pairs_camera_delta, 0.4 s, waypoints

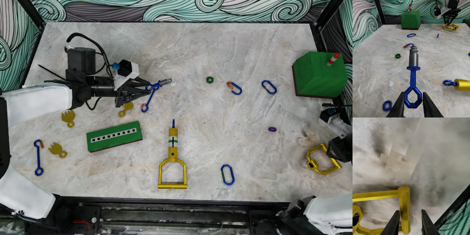R 480 102 685, 3 40 92, 92 -38 14, 28. L -90 -89 673, 93 -2 36, 15 93 -35, 25. Camera 698, -2 -42 -91

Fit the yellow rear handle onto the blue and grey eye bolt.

R: position x=-5 y=+10 z=+8 rotation rx=-1.9 ry=-0.6 rz=+0.9 grip=-1 | L: position x=+0 y=+0 z=+0 rotation rx=+0.0 ry=-0.1 rz=+0.0 grip=-25
